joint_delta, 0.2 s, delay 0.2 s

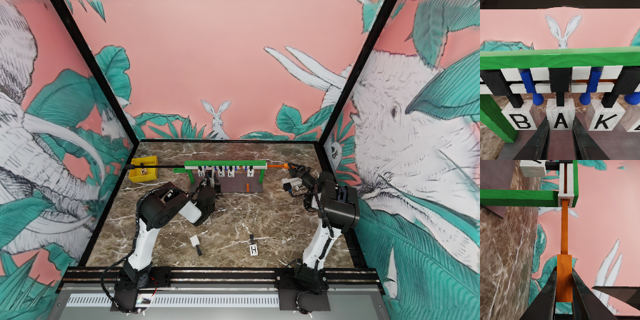R joints -17 112 41 71 -57 -90, 445 -301 160, 78 63 -1, 1 0 100, 18. L joints -45 125 46 72 -43 -4, 432 77 96, 100 3 -9, 3 -100 -1, 29. Camera -118 -55 897, 63 -1 -78, 0 -100 1

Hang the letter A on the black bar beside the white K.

R535491485505541499497 L500500500501501500471
